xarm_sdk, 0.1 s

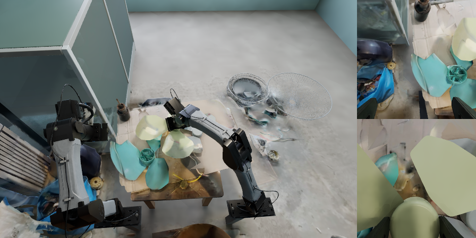R 411 27 124, 39 21 -90, 27 -96 -10, 59. L 273 354 305, 47 1 -88, 1 -100 0, 92. Camera -142 31 987, 56 -3 -83, -6 -100 -1
right.set_servo_cartesian([411.3, 26.5, 124.2, -173.5, -25.7, 12.9])
right.set_gripper_position(545)
left.set_servo_cartesian([273.5, 354.5, 305.1, -179.7, -28.0, 0.3])
left.set_gripper_position(850)

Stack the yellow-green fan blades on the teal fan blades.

right.set_servo_cartesian([402.0, 58.2, 138.0, -174.3, -27.7, 11.7])
right.set_gripper_position(175)
left.set_servo_cartesian([273.5, 354.5, 305.3, -179.7, -28.0, 0.3])
